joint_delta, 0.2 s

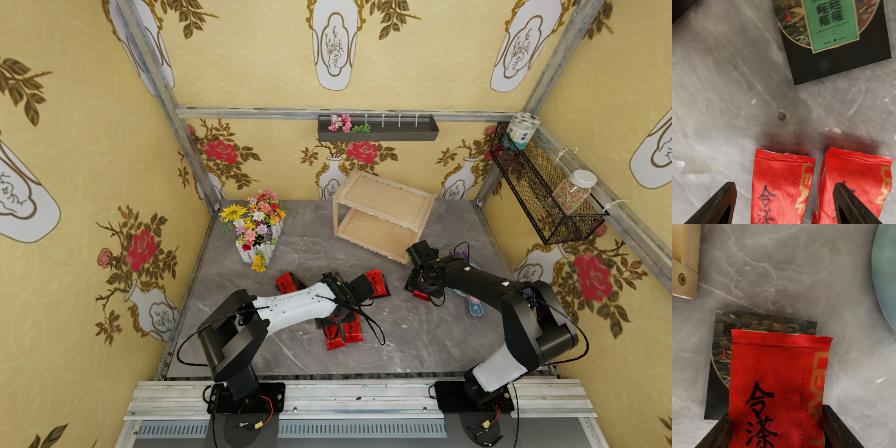R joints 23 93 54 -37 15 41, 310 -228 39, 30 -16 -94, -35 -93 5, 50. L joints -56 96 63 -52 -13 -68, 205 76 57, 24 8 -97, 22 -97 -2, 66. Camera -116 71 883, 64 -1 -77, -1 -100 0

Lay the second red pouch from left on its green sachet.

R484514521528481457487 L447449447507497490499
